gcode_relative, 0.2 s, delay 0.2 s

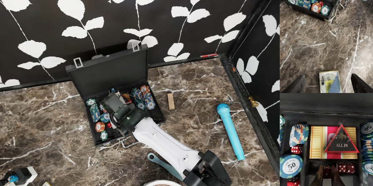R 524 9 39, 54 8 -83, 18 -98 2, 15. L 297 298 117, 37 -55 -75, -83 -56 1, 80. Camera 211 -9 766, 47 -9 -88, -19 -98 0

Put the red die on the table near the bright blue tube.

T1 G91 G1 X-9.9 Y-18.8 Z0.9 A-0.3 B0.0 C-0.6 S0.0
T2 G91 G1 X0.0 Y0.0 Z0.0 A0.0 B0.0 C0.0 S80.0
